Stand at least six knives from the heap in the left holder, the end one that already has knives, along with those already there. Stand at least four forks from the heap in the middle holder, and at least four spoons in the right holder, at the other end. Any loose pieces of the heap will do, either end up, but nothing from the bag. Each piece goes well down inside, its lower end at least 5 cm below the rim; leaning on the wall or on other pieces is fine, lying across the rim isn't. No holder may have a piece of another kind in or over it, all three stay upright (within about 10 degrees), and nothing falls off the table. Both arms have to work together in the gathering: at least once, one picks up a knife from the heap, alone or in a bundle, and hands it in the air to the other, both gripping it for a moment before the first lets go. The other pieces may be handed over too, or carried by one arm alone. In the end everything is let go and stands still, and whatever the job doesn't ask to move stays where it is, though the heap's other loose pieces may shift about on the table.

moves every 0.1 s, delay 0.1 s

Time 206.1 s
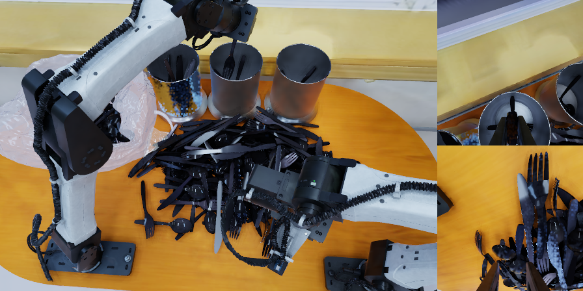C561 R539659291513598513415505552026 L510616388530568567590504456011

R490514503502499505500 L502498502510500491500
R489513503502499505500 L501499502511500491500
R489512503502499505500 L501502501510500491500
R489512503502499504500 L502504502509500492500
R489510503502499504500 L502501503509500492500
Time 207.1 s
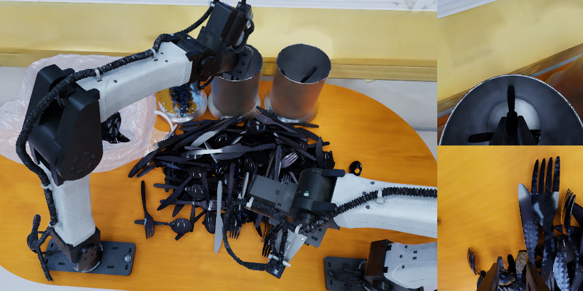C561 R539667291512598514414503551026 L510636388532565569590503456011

R492504503501500503500 L499490499506500495500
R492503502502500503500 L499488499506500495500
R492503503502500503500 L499488499505500495500
R493504502501500503500 L499488499505500495500
R493504502501500503500 L499488499505500496500
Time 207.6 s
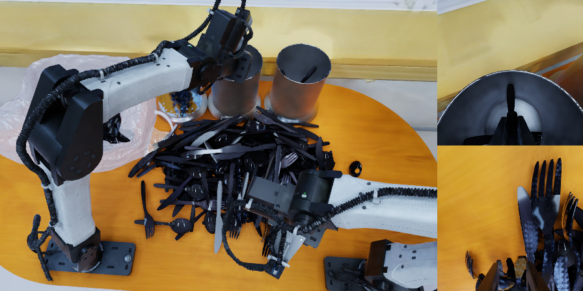C561 R539668291512598514414503551026 L510639388532564570590503456011

R493504502501500503500 L499489499505500496500
R493504503501500503500 L499489499504500496500
R493503503501500503500 L498489498504500497500
R493502503501500503500 L498489498504500497500
R493501503501500503500 L498489498503500497500
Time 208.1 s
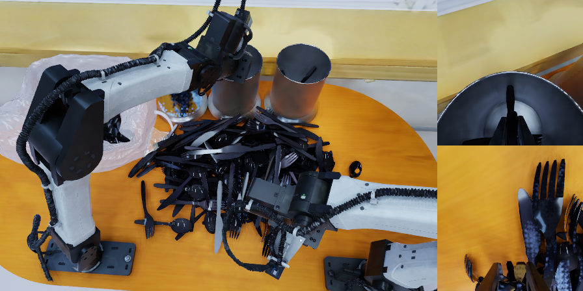C561 R539669291512598514414503551026 L510639389533563571590502456011

R493501502501500503500 L498489498503500497500
R494501502 L498489497503500497500
R496501501 L498489497503500497500
R498500501501500501474 L498489498502500498516
R499500500501500500474 L499490499502500498516
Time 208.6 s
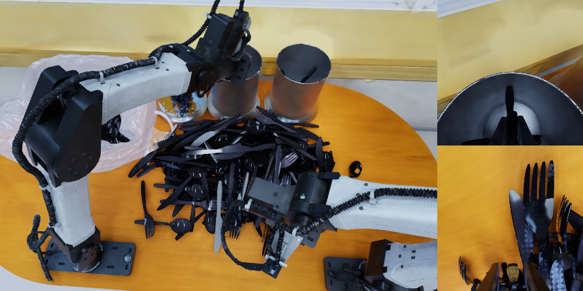C561 R537670291509598515414500551010 L510638388534561572590502456017

R500500500500500500490 L500493500501500499510
R500500500500500500490 L501497500
R500500500500500500490
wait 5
R500495500 L499492498
R500491500 L497484496
R500481502500502501490 L492474485501504503500
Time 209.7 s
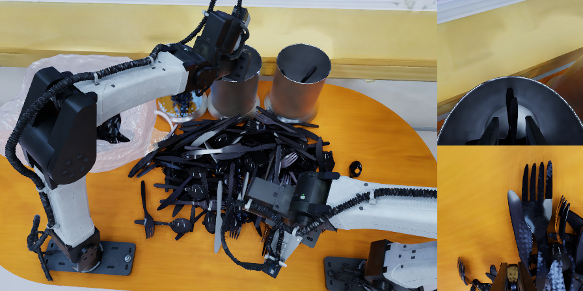C561 R537670291509598515414500551010 L510636388534560572590501456026

R501471504500504503490 L487465476502508505500
R500461508500508506490 L485465468503514509507
R501457511500512509490 L484478464503519514507
R504456512498515510490 L485501461500522519500
R505457511497517511490 L486516460498524522500
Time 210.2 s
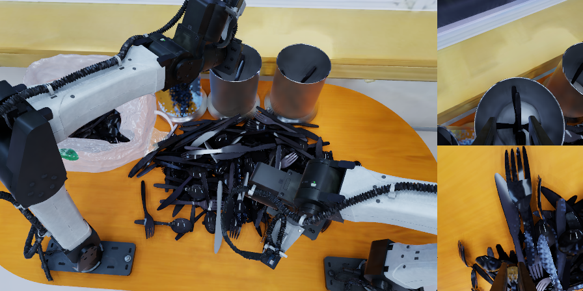C561 R536659296504599516418494558010 L504620380539556573584512447032

R505457511496518512490 L487520459498524522500
R503457511496518513490 L488516458499525521500
R503458512496519514490 L488512457500525520500
R502459512496519514490 L489511457500526519500
R502459513497519515490 L489514457500526519500
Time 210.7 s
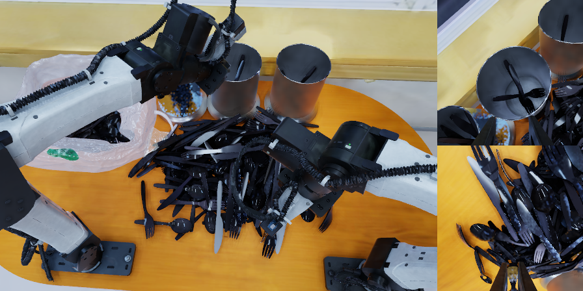C561 R537646303494599515435485574010 L499621367542563565563531429032

R501459514497518516490 L489517457499526520500
R500459515497518516490 L490519456499525520500
R500458515497518516490 L490520456499525520500
R499459516497518516490 L489521455499525520500
R499462517497518516490 L488522456499525520500
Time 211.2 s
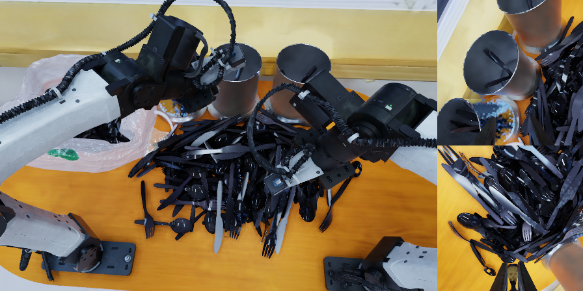C561 R539633312482597518456476586010 L495623353545569557535545418032

R498465519496518516490 L488523456499525520500
R497466519496518516490 L488523456499525520500
R496465521496518516490 L488524456498525521500
R496464521497518517490 L487524456498525521500
R497464523497518517490 L487525457498524521500
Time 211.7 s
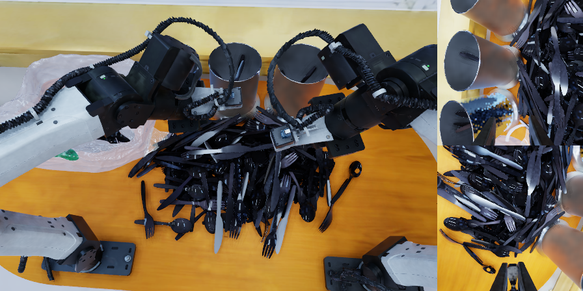C561 R540622322472594521480473594010 L492625340544575549501554416032

R497465523497518517490 L485527457499524521500
R497465524497518517490 L485527458499523521500
R496466524498519518490 L484527459500522522500
R497466525498519518490 L484527460500522522500
R497466527498519518490 L483528462501521523500
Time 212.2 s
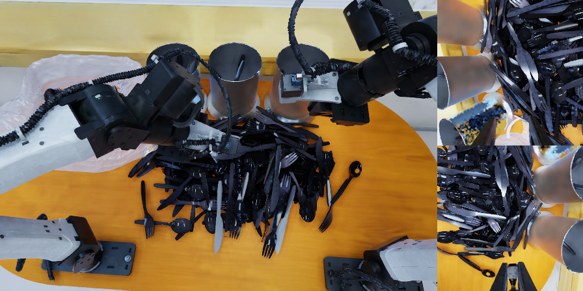C561 R541612332464589527505473596010 L491630325542582539467554422032

R496465529498519518490 L483528463501520523500
R497466530498518518490 L483528464501520523500
R497468529499518518490 L483529465502520523500
R498468530499519518490 L482529466502520524500
R498469532499519519490 L483529466502520524500
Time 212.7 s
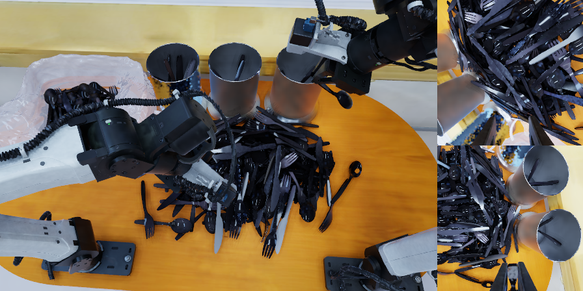C561 R542603344458584534530478593010 L491637311535588533438548438032

R498468535500519519490 L484529468503519524500
R498469537501519519490 L485533469503519525500
R497469539502519519490 L486537471503519526500
R498470542503519519490 L487538473503519527500
R499471544504519519490 L488538475504519527500
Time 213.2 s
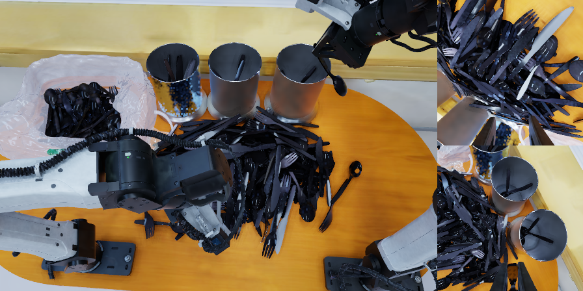C561 R542598357455579541554487583010 L492643298528591531417539461032

R499474546505519519490 L490537476504519527500
R499476547505519519490 L492536478505519527500
R499481549506518518490 L495534481505519526500
R500483550506517517490 L496529485505518524500
R501483542507514515490 L496520490504514519500
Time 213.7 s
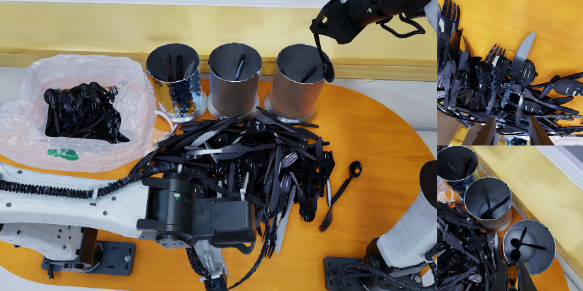C561 R543598371455574550572498569010 L495655288514594531403520485032

R501486537508510512490 L496514494504511516500
R501486531509506510490 L495512496503509515500
R500490528508504508490 L495512497503509515500
R500496526506503506490 L493512497503508515500
R500498523505502506490 L491511498502507514500
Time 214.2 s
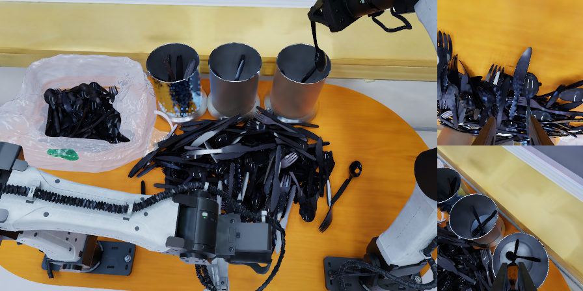C561 R544599380455570555578500563010 L498658286511594532401513496032

R500495518505502505490 L489509499502505513500
R501493516505501505490 L489509500502504512500
R500493516505501505490 L489509500502504512500
R500495517505501505490 L490510499502505513500
R500496517505501505490 L490511500502505513500
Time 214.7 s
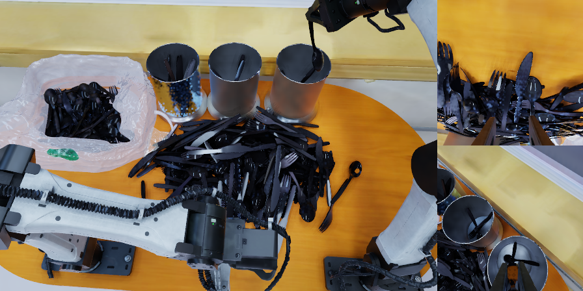C561 R544602382455570555578501562010 L499659285510594533401510501032

R500495515505501505490 L490510500502504513500
R500493514505501505490 L488509501502503512500
R500491512505501505490 L487507501502502511500
R500490512505500505490 L486506501502502511500
R500491511505500505490 L486506501501502511500
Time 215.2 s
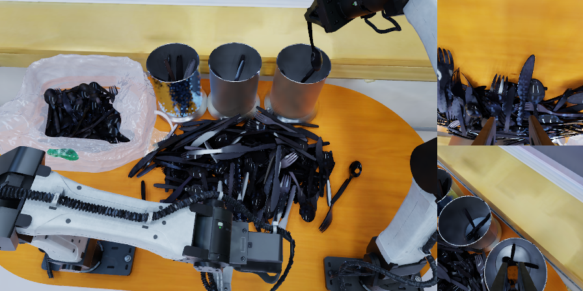C561 R544603384455570556578501562010 L500660284509594533400508503032

R500491511504501505490 L486506502501502511500
R500491509504501504490 L486506502501501510500
R499493506503500503490 L487504502501501508500
R499494503 L490501502501500505500
R499496502 L494500501500500503500
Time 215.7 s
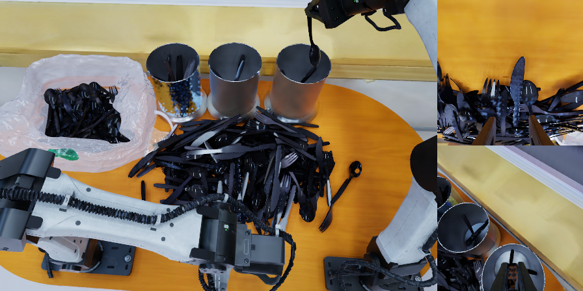C561 R544601386452566558578502562010 L497662284502594534400500505032

R500498500 L497500501
hold
hold
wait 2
R500510500500500500509 L501506499
R500520500 L501513500
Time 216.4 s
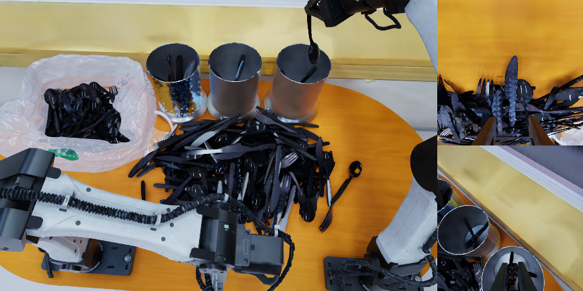C561 R544601387452565559578502562010 L496661284500594534400499505032

R501533500 L500519500
R501531499 L500524500
R501515499506500501500 L499524500500501499500
R501508501509500501500 L501523500
R501508502510500501500 L502522500
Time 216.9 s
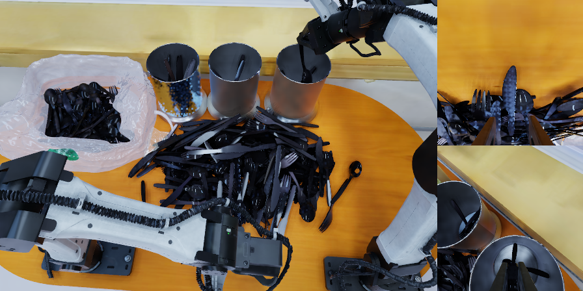C561 R544623387453571553578506562010 L496667285499594534400497505032

R501508500509500501500 L502521500
R500509501508500501500 L501519500
R500504502509500501500 L501517500
R500501502509500501500 L501515501
R500494501508500501500 L500513501
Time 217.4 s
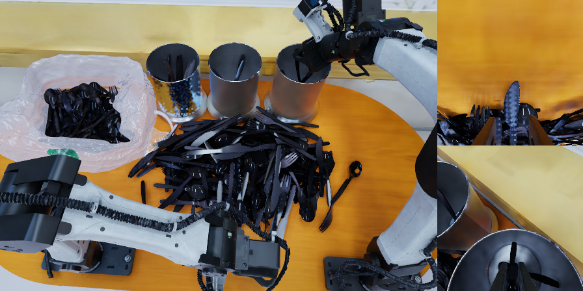C561 R544635386453570554578505562011 L496672284500594534400498506032

R501491501507500501500 L500513500
R501490501507500501500 L499512500
R501494499506500500500 L498512500
R501495497505500500500 L498512501
R500492498504500500500 L498511501
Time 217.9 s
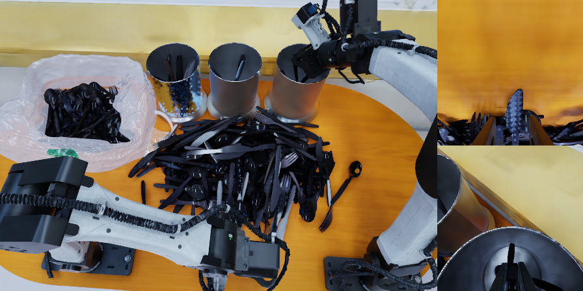C561 R544639387453568556579504562011 L497673284501594534400499506032

R500491498504500500500 L498511501
R500493498504500500500 L497512500
R500494497504500500500 L497511500
R501495497503500500500 L497511501
R500492498503500500500 L497511501
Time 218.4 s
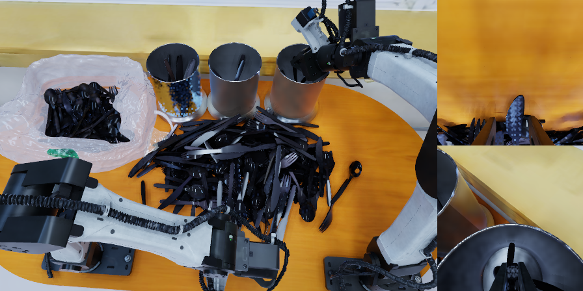C561 R544640387452567557579504562011 L497675284501594534400499506032

R500490498503500500500 L497510501
R500491497 L497509500
R500491497 L497508500
R501491497 L497508501
R501491497 L498506501
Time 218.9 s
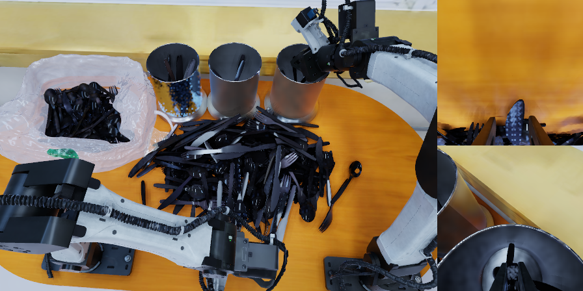C561 R544640387452567557579503562011 L496676284501594534400499506032

R500492497 L500504500
R500492498503500500515 L501502500500500499468
R500493499502500500515 L501502500500500499468
R500496500502500500510 L498502500500500500486
L498502500500500501485
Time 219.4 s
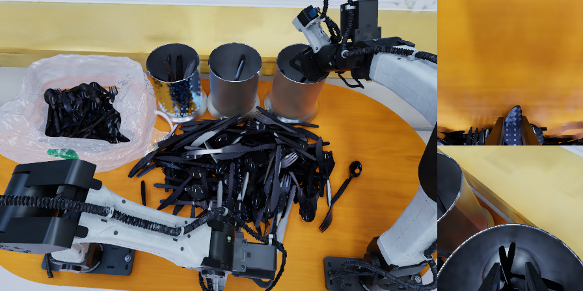C561 R544638387452566558579502562025 L497677284502594534400500506016

L498502500500500501485
L498502500
L498502500
L498502500
L498502500
L498502500
L498502500
L498502500
L498502500
L498502500
L498496501
L497491501500499500490
L497479504499497498490
L496468506498494496490
R500495500 L495456511495489493490
R500491499 L497446513493486489490
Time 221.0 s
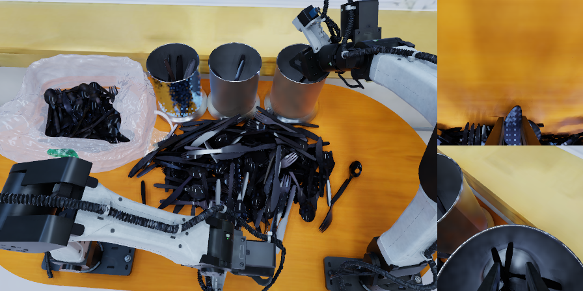C561 R544638387452565559579502562025 L495674287502594534400500503016

R497483496 L498442515491482485490
R494476493 L497443514490480484490
R489473487497501499500 L494445514489479484490
R485472482495503498500 L494446514488479484490
R487480485495503498500 L496459507490485488490
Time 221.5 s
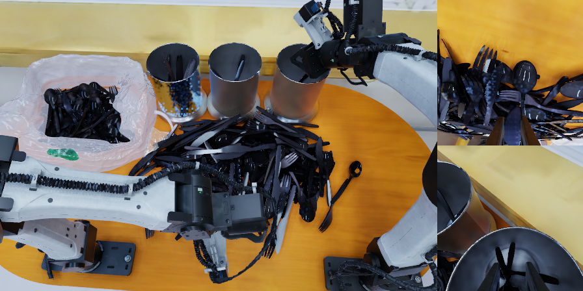C561 R542631384452565559578501562025 L495656296511595529403517480016

R487489481492504497500 L496459508490485487490
R487496479489506496500 L496457510489484486490
R491498483490506496500 L497461508490486487490
R487497480491506496500 L498455510491485484490
R488497478491508496500 L497454510490484483490
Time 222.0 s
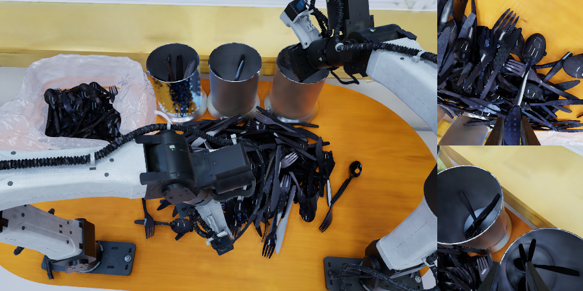C561 R535629377455571555580503561025 L493647302517596524411525463016

R492497483492507496500 L498461507491487486490
R489498480492507496500 L498456511491485484490
R489499479491508495500 L498454512490485483490
R493499484492507496500 L498460509491487485490
R489499481492506496500 L498456511492486483490
